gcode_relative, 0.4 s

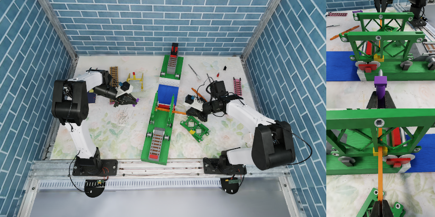R 241 -139 115, 14 70 -70, 98 -21 -2, 5. L 295 129 136, -17 -91 -38, -98 18 0, 9. Camera -171 13 890, 49 -3 -87, -1 -100 2

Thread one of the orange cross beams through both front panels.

T1 G91 G1 X0.1 Y0.3 Z-0.4 A0.0 B0.0 C0.4 S0.0
T2 G91 G1 X0.0 Y0.0 Z0.0 A0.0 B0.0 C0.0 S0.0
